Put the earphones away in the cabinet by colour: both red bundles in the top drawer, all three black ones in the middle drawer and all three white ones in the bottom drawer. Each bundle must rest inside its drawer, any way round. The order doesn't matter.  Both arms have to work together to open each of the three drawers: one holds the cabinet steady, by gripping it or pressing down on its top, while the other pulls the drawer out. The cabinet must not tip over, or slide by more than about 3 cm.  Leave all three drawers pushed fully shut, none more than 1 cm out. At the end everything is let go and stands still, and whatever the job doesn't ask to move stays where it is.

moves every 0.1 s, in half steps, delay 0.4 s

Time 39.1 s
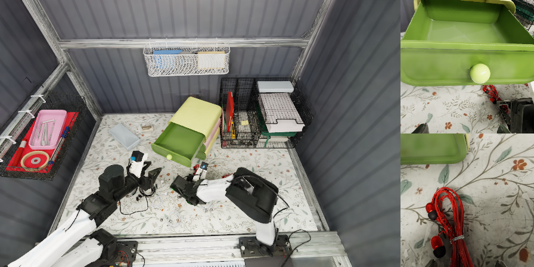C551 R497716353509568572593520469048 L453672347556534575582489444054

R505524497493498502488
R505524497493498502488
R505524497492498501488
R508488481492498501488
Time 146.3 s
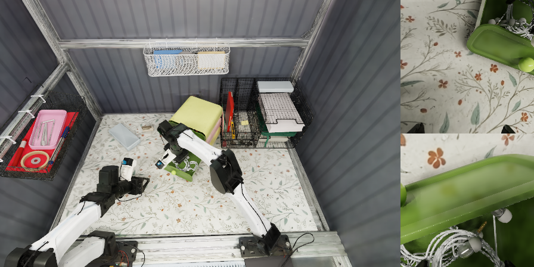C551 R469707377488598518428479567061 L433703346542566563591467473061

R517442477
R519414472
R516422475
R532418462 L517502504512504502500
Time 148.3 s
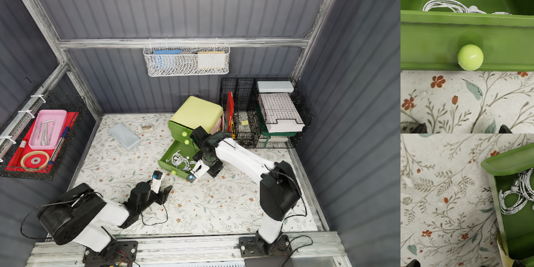C551 R508691352492598517429483568076 L459716347546549574586496449056

R522484477500498506500 L502480504511500499500
R517486477500498506500 L500484503508500499500
R515488479500498506500 L500490500
R514486480500498506500 L500496500
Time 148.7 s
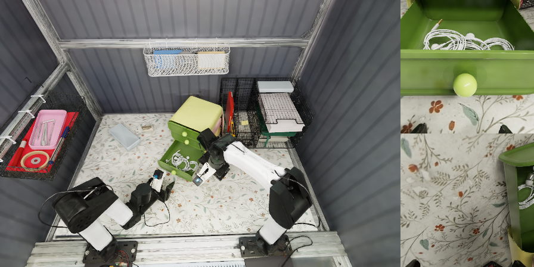C551 R513690350492598517428482567076 L461711351547537580586498450056

R514488480500498506500
R513488482
R509488484
R503488487
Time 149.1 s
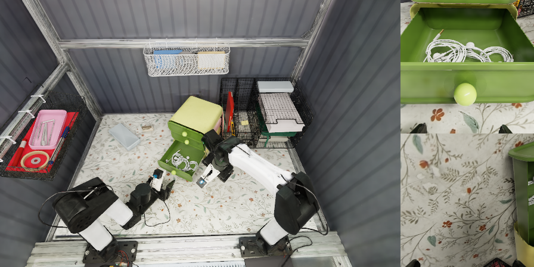C551 R516689348492598518428482567076 L461709351547534581586499450056

R499490489
R499490489
R499490489
R501490490
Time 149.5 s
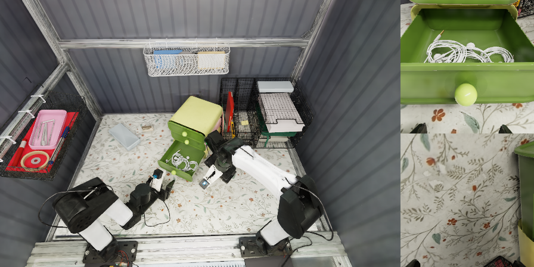C551 R518689347491598518428481567076 L461709351547534581586500450056

R501494493
R502500494
R501504496
R503504497
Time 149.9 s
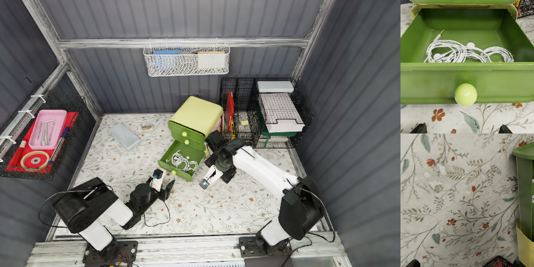C551 R518688346490598519428480567076 L461709351547534581586500450056

hold
hold
hold
L511504518
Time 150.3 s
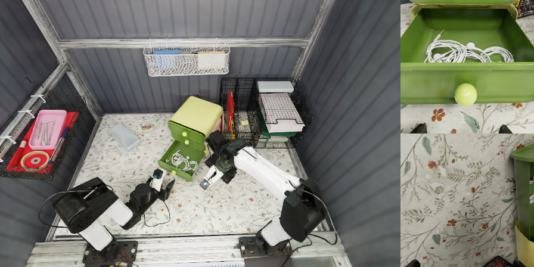C551 R518687345489598518428479567076 L461709351547534581586500450056

L520508538
L527510549
L525514550
L519514545
L516514543
L521516549
L523516556
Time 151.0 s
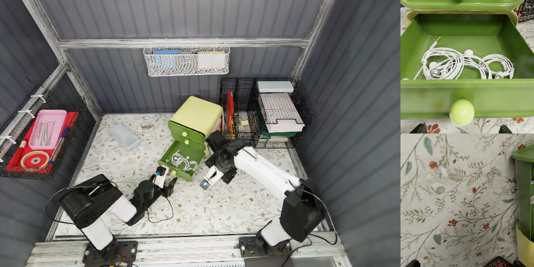C551 R518688345489598518428479567076 L464708356548532582586500450056

L530516570
L536516578496502505500
L528516560496502505500
L526518562495502506500
